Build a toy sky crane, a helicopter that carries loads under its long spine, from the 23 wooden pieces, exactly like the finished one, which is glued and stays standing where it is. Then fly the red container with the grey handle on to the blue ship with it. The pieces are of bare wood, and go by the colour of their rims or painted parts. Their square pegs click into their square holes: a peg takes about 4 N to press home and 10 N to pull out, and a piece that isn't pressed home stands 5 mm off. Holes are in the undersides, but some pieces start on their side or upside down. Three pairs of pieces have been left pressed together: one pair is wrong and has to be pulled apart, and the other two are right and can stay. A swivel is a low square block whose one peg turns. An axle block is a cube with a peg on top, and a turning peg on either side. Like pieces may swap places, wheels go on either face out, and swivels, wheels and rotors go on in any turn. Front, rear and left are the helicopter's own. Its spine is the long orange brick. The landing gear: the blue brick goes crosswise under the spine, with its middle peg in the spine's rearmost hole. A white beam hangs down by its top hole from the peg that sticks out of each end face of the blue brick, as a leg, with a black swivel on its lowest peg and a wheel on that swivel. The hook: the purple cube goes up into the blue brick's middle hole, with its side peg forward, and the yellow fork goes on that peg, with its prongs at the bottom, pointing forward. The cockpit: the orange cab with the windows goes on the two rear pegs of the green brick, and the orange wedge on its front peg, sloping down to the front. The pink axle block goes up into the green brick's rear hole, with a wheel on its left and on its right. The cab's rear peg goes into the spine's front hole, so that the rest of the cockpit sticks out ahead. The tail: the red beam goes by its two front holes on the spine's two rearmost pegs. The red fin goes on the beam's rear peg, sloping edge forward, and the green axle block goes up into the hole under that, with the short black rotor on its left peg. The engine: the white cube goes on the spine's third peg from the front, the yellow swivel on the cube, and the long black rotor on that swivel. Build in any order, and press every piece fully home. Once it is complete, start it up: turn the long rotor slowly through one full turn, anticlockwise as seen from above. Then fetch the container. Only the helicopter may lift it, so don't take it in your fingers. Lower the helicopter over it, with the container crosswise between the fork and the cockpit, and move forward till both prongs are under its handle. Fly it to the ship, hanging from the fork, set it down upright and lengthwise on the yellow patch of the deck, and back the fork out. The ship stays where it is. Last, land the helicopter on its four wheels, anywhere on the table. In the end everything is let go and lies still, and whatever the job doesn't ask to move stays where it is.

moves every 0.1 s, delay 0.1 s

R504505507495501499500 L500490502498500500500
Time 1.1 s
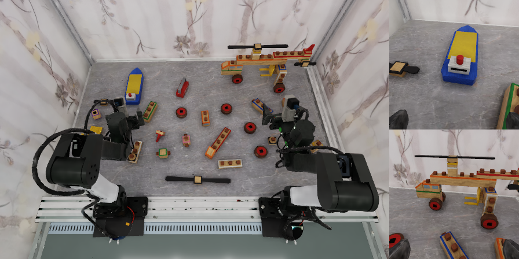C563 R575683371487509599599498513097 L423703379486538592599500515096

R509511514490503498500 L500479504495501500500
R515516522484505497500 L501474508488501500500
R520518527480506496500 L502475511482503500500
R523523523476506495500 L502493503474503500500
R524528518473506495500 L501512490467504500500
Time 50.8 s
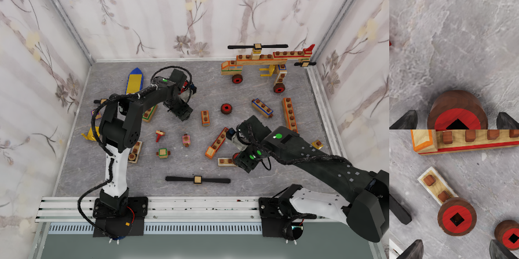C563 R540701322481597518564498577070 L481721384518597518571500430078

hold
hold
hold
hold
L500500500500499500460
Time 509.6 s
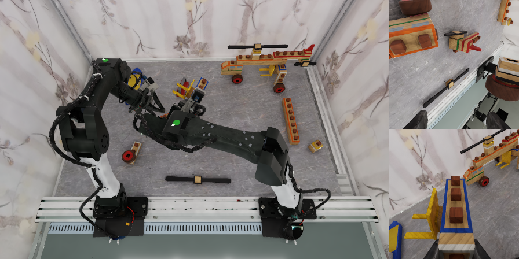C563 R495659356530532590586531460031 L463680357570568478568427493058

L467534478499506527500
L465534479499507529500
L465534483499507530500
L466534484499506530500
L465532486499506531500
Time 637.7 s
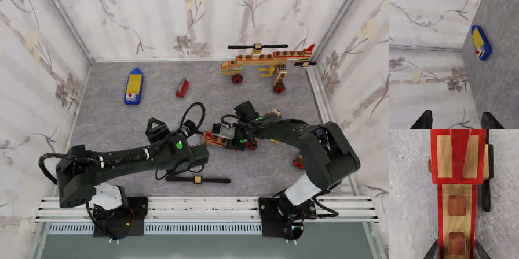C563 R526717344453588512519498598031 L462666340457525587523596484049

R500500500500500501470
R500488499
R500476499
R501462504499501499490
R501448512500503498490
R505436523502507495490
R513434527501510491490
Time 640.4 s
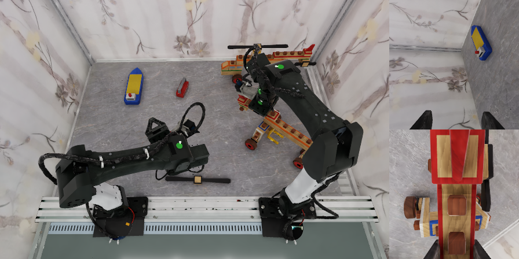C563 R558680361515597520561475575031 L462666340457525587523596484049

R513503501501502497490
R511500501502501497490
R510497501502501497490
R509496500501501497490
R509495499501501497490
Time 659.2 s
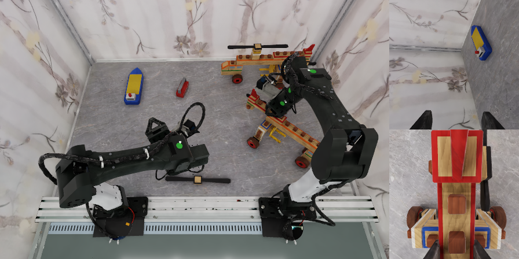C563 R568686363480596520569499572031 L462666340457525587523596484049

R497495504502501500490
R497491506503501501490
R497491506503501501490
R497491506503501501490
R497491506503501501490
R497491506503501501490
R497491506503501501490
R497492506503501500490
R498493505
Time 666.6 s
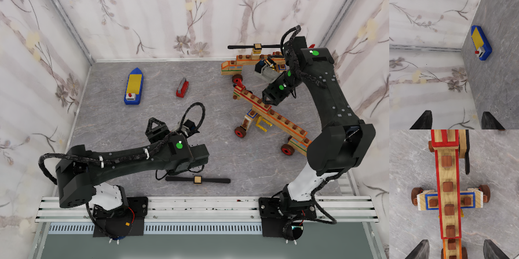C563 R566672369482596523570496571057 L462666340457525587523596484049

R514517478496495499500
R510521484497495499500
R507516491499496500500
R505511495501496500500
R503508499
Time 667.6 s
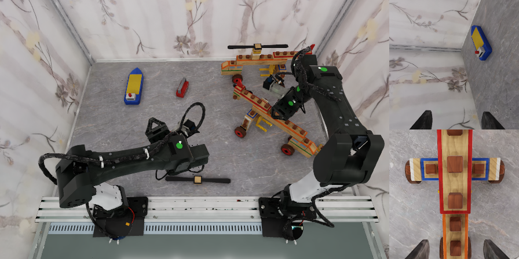C563 R573682360483597518567498574057 L462666340457525587523596484049

R497504501
R498502500
hold
hold
R498499499
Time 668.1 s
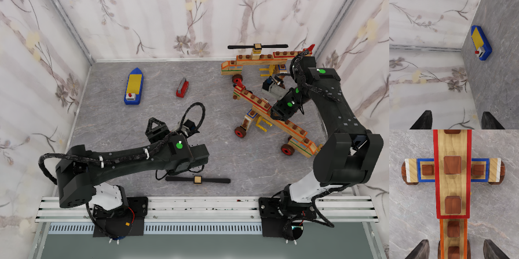C563 R573684361483597519567497574057 L462666340457525587523596484049

R498499498
R499499498
R499500498
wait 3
R497509501
R495516502
R494516503
R495515507
R496514509
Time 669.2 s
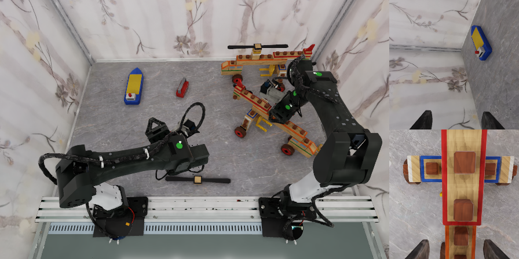C563 R572687360482597517566499575057 L462666340457525587523596484049

R496515509
R497514508
R497513508
R498514508
R498516507
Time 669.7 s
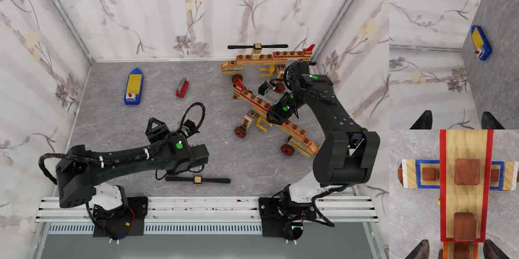C563 R571690361482596519566497575057 L462666340457525587523596484049

R498516507
R498515507
R498513506
R499511506
R499510505
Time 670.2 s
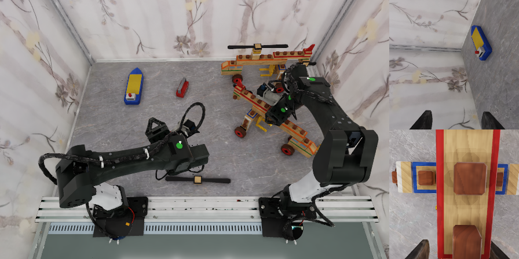C563 R570692362482596520565497575057 L462666340457525587523596484049

R499509504
R499509504
R499509503
R500508503
R501504502
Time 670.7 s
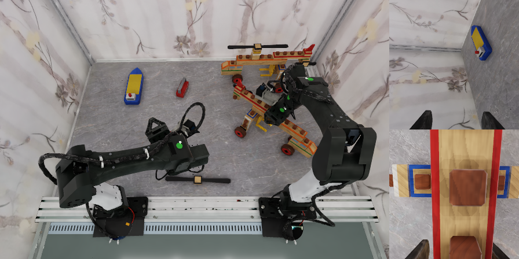C563 R570694362482596519566498575057 L462666340457525587523596484049

R501502501
hold
hold
hold
R501500500500500500460
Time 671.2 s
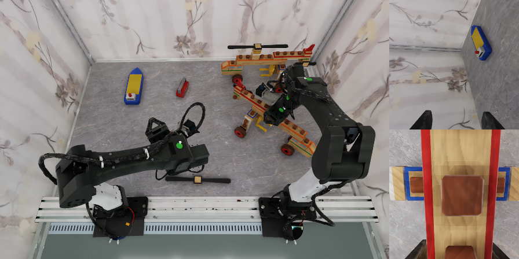C563 R570695363482596519567498574057 L462666340457525587523596484049

R499500500500500500460
R499500500500500500461
R499499500500500501470
R499499500500500501470
R499500500500499501470
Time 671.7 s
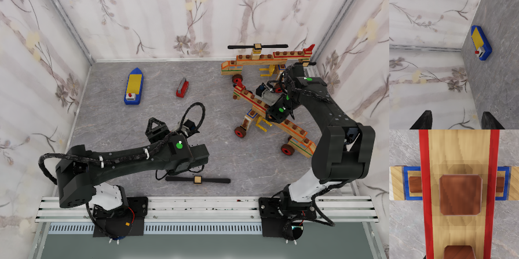C563 R570695363482597519567498574031 L462666340457525587523596484049

R499492500
R499484500
R499476500
R499468501
R497462500502500501490
R495459502504501500490
R483458501505505500490
R471458497505509500490
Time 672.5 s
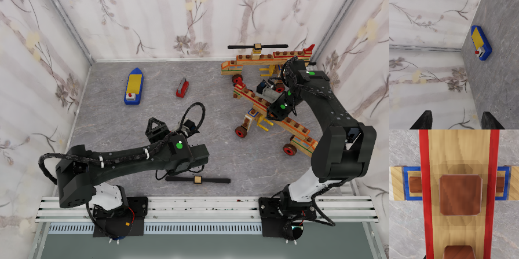C563 R569689361483597515567501574031 L462666340457525587523596484049

R463472494506513502490
R464483492507515502490
R474488495508516503490
R484495499508514502490
R490497505510512502490
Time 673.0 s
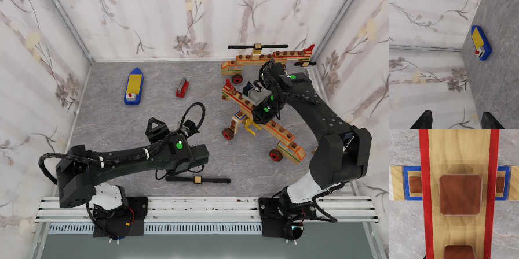C563 R555690356486598512575502566031 L462666340457525587523596484049

R493494509511509503490
R495491511512506503490
R498491513511504503490
R499493512510503502490
R500495510508502502490
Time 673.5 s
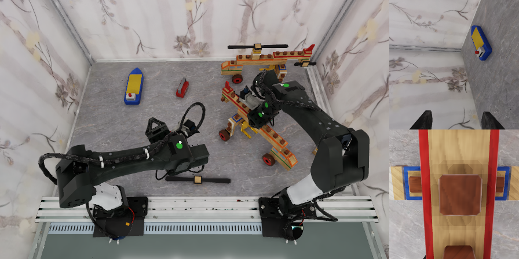C563 R553694356486598517579500562031 L462666340457525587523596484049

R502496509507503501490
R503497507506503501490
R504499505504503500490
R505501504503503500490
R505500503503503499490
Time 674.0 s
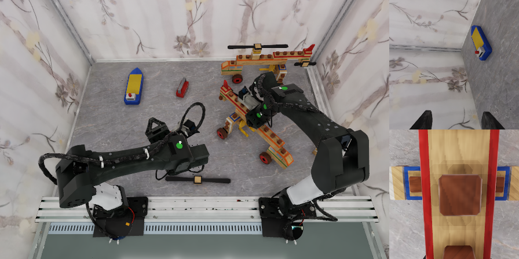C563 R551695357484597521578499562031 L462666340457525587523596484049

R505500503503503499490
R505500503502503499490
R505500503502502500490
R505500503502502500490
R505500503502502500490
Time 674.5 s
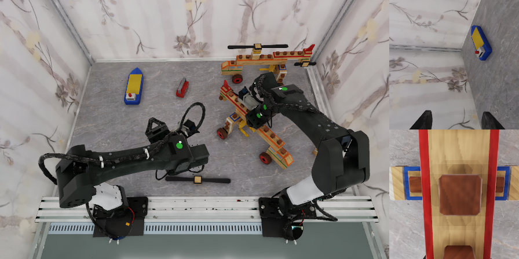C563 R551695357485597521578499562031 L462666340457525587523596484049

R505500504
R504500504
R504500504
R504500504
R504500504
R504500504
R504500504
R502500502501501500527
R500500500500500500527
R500499500500500500524
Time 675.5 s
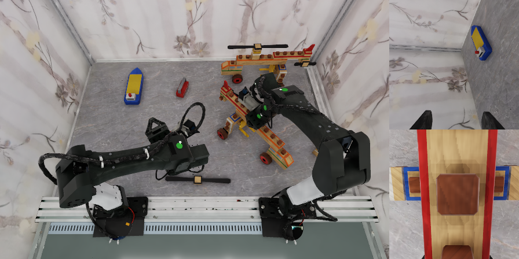C563 R552695356485596522579499561045 L462666340457525587523596484049

R497496501
R497496501
R497496501
R498496501
R498496501
R498496501
R498496501
R498496501
R499496501
R499497501
R499498501
hold
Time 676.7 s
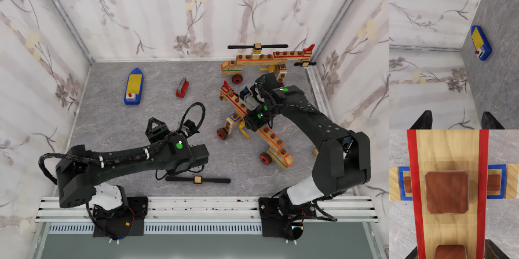C563 R552695357485596522579498561057 L462666340457525587523596484049

hold
hold
hold
R502488496
R504476493
R507462491
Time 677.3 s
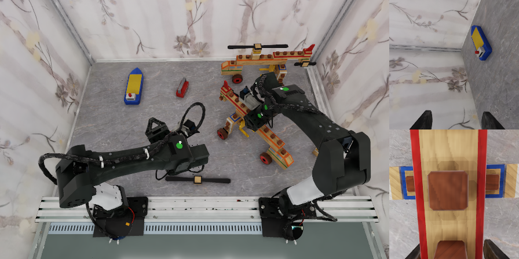C563 R552694357485597521579499561057 L462666340457525587523596484049

R509454489500501500500
R518445491501507500500
R525441493501512499500
R532440492500518499500
R537440489499523498500
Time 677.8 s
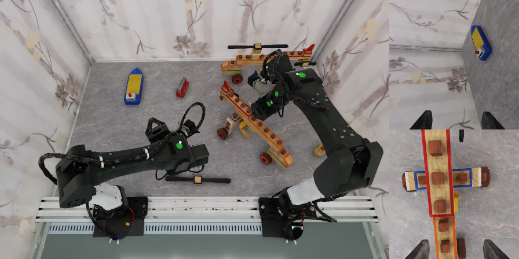C563 R557674358486596526583497556057 L462666340457525587523596484049

R540454486499526498500
R541468485498527497500
R542497487497528497500
R541512492499529498500
R541523495501529498500
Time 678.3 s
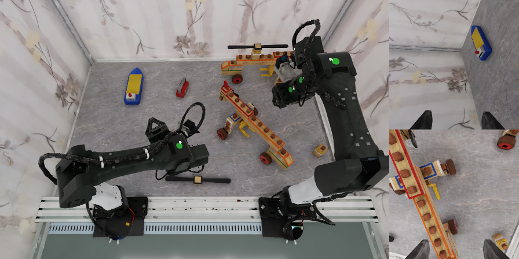C563 R573660356497596529597495525057 L462666340457525587523596484049

R540527498504529498500
R528516502506521498500
R527515503508521497500
R530516503510522497500
R525514501508518498500
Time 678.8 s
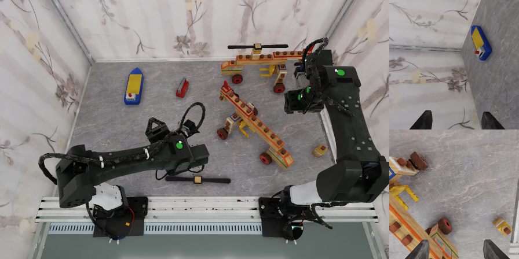C563 R584670353507596528600494498057 L462666340457525587523596484049

R530515499508520497500
R531517500509522497500
R525516498508518497500
R528517496508520497500
R530517496510522496500
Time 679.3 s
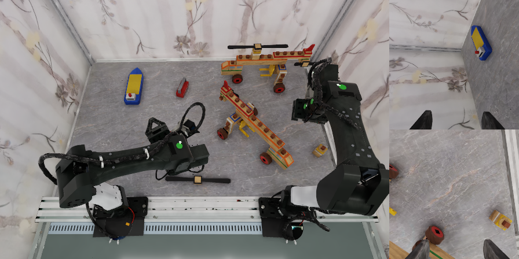C563 R594677351514595529597492477057 L462666340457525587523596484049

R525515496508519497500
R528517493509521496500
R529518492510522496500
R525516492508519496500
R527516490509520496500
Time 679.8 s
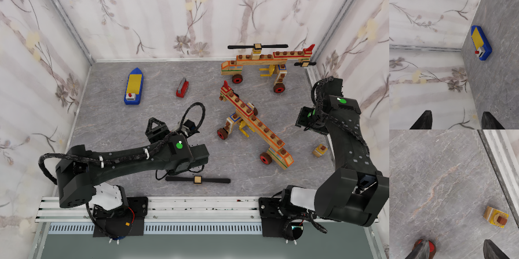C563 R602686346522593528589492455057 L462666340457525587523596484049

R528518490510522495500
R523516489509519496500
R525517486509521495500
R526517486510521495500
R522516486509519495500
